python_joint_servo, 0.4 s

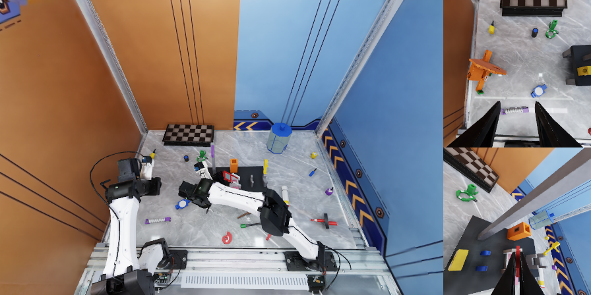R joints 68 135 121 -74 68 38, 317 69 169, 87 -33 -36, 2 -70 71, 5. L joints 16 57 59 -60 9 14, 242 349 203, 54 -1 -84, -1 -100 1, 54. Camera -131 52 897, 64 1 -77, 1 -100 -1
right.servo_j([1.190, 2.357, 2.113, -1.284, 1.188, 0.663])
right.gripper.move(0.005)
left.servo_j([0.273, 1.000, 1.024, -1.048, 0.159, 0.250])
left.gripper.move(0.054)

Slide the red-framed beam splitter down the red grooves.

right.servo_j([1.186, 2.338, 2.065, -1.247, 1.189, 0.647])
right.gripper.move(0.000)
left.servo_j([0.273, 1.000, 1.022, -1.048, 0.159, 0.250])
left.gripper.move(0.053)
